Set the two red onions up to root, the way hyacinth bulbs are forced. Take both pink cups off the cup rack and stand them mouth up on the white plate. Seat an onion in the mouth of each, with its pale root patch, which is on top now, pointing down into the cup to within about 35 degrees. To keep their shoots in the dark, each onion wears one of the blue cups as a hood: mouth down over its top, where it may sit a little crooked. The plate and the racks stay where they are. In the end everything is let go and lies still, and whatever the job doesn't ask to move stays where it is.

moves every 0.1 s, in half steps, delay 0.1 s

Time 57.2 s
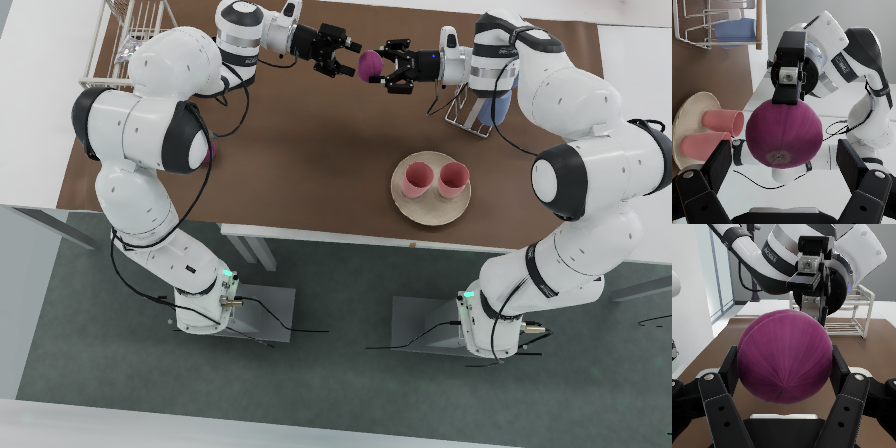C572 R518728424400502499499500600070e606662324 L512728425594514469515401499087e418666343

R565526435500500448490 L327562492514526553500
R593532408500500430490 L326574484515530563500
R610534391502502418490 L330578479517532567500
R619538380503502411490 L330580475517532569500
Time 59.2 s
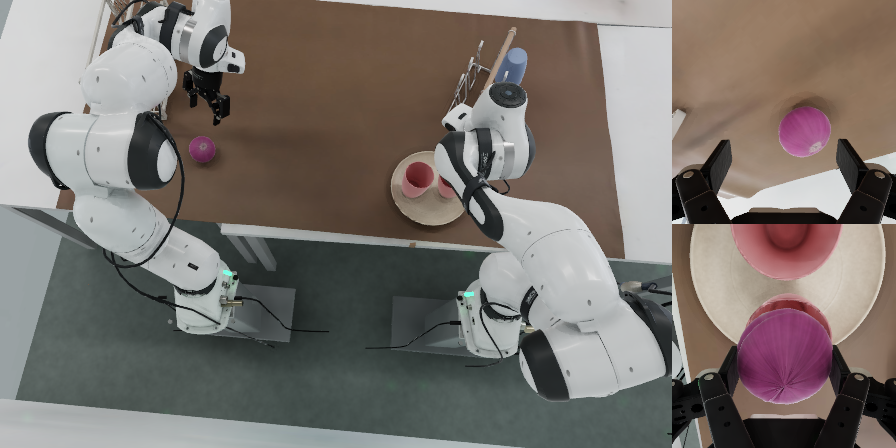C572 R578766370499600499502501600070e596668256 L408775414473590466577499437087e408661331

R491516507 L491506489
R489510509 L493506489
R487506509 L495504492
R485504509 L498500496
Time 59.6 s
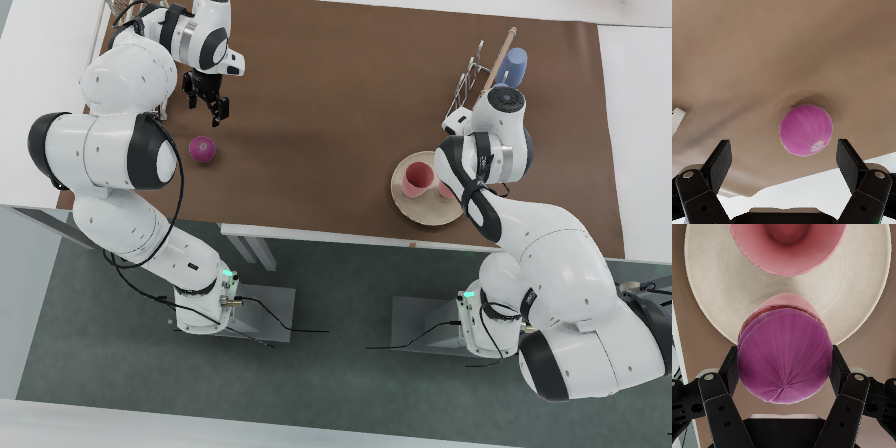C572 R579768370500600500502500600070e595669256 L407775413472590466577500436087e408661331

R485504509 L498500498
R485504509 L500498500
R487504507
R489502507
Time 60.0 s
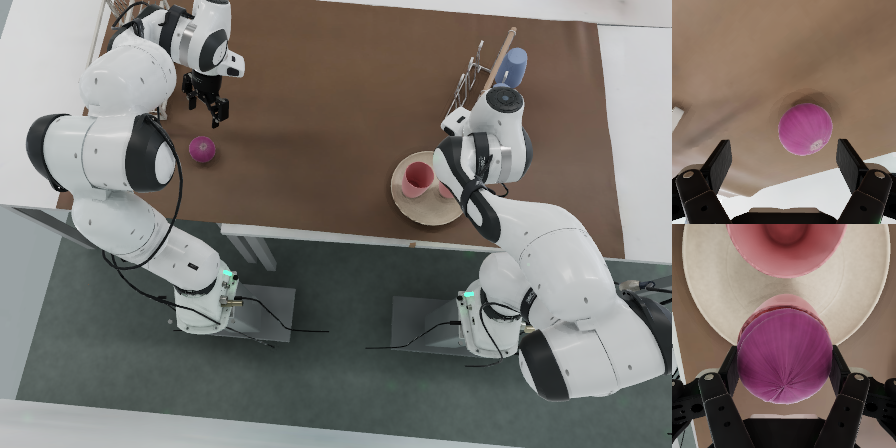C572 R579768370501600500501500600070e595668257 L407775413472590466577500436087e407660330

R490500505
R494498502
R496498502
hold
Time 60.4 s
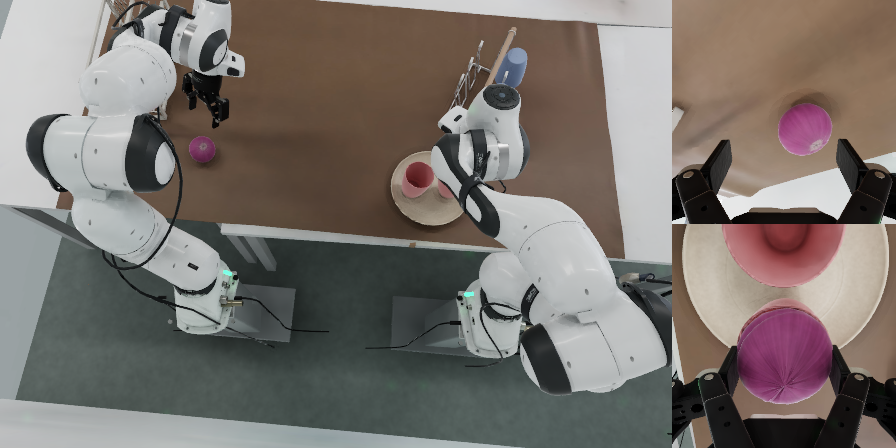C572 R577769371500600499500501600070e596667259 L407775413472590466577500436087e407660330

hold
R504496498
R504496498
R504496498
R502498498
R502498498
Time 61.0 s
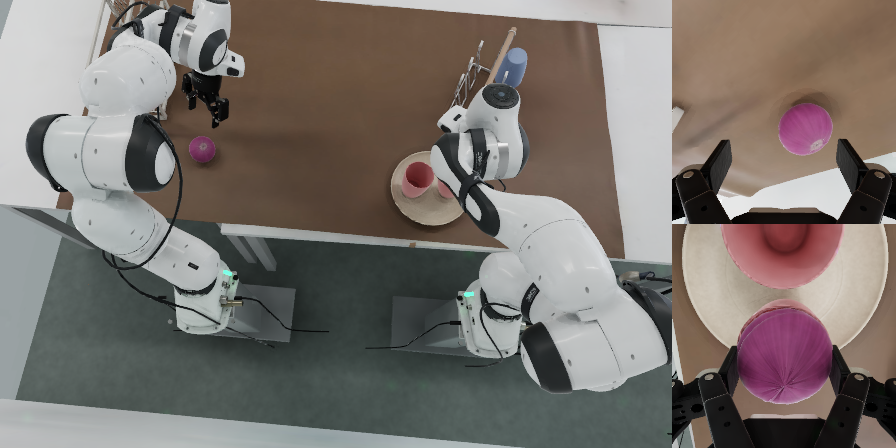C572 R577769371500600499500501600070e596667259 L407775413472590466577500436087e407660330

R502498498
R502498498
R502498498 L499504490
R502498498 L500508478
R502498498 L498518452
R502498498 L496528430
R502498498 L492540426
R502498498 L488546429
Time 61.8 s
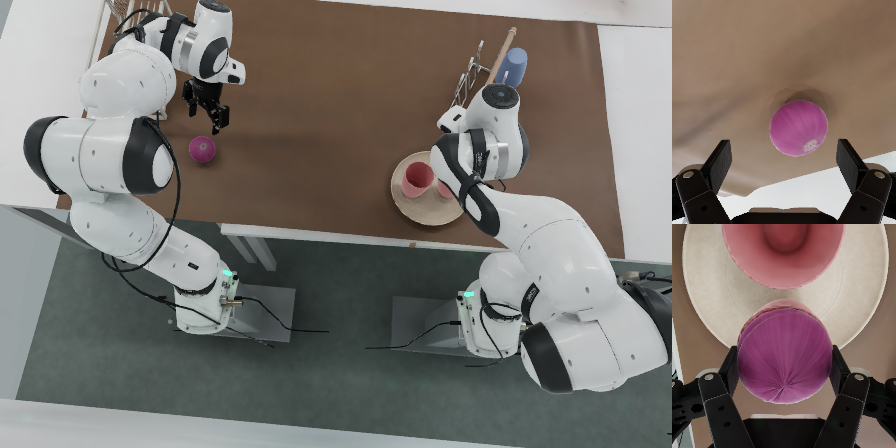C572 R577769371500600499500501600070e596667259 L406779407471589465577500436087e407660328

L483552443
L480556455
L481554467
L482552473
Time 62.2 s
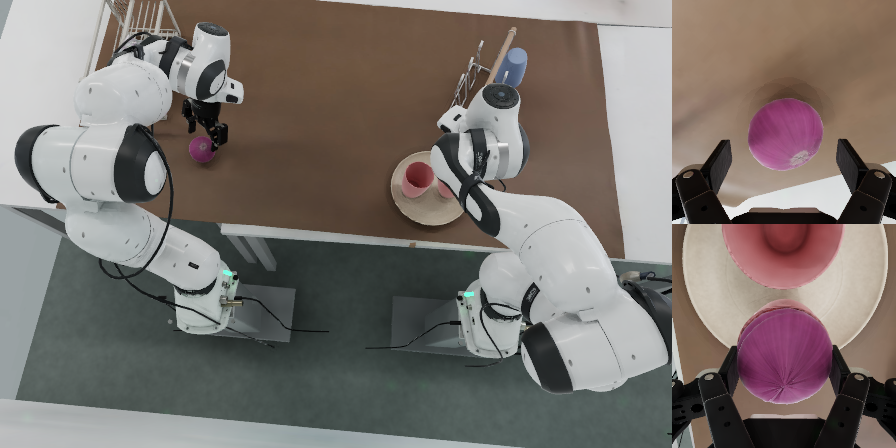C572 R577769371500600499500501600070e596667259 L404787400471589465577500436087e405659325

L486538481
L489530487
L492518495
R502500498 L494512498
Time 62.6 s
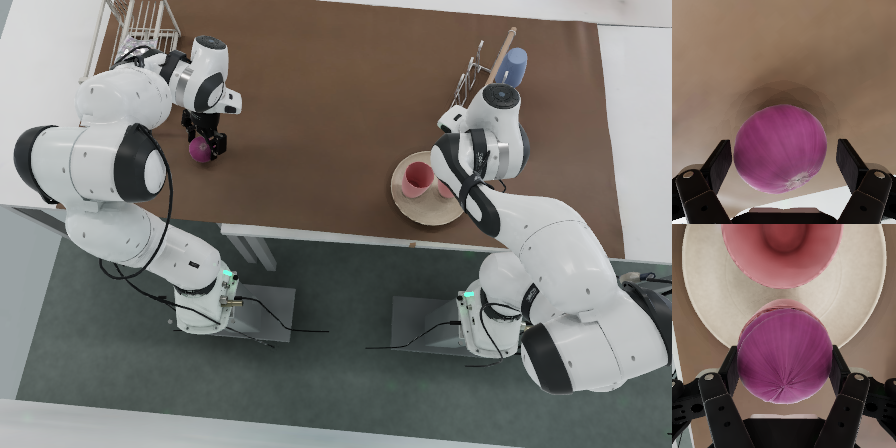C572 R577768371500600499500501600070e596667259 L403792396472590466576499436087e405659325

R502502496 L494508500
R502502496 L494506502
R502502496 L494506502
L494506502
L494506500
